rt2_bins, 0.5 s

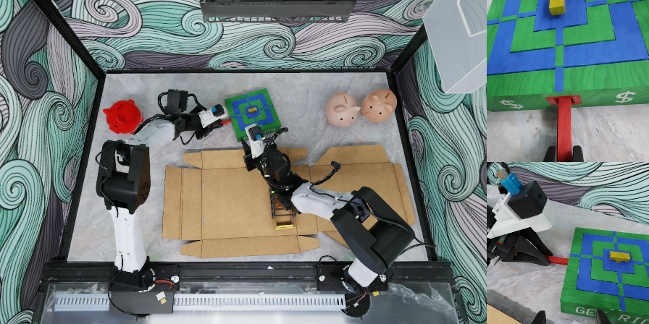R 403 -5 121, 84 44 -31, 46 -89 0, 33. L 508 101 27, 34 -70 -63, -94 -31 -16, 10. Camera 39 10 893, 35 0 -94, 0 -100 0

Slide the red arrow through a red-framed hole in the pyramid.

0 128 128 128 128 128 128 168 128 127 128 129 127 128 232
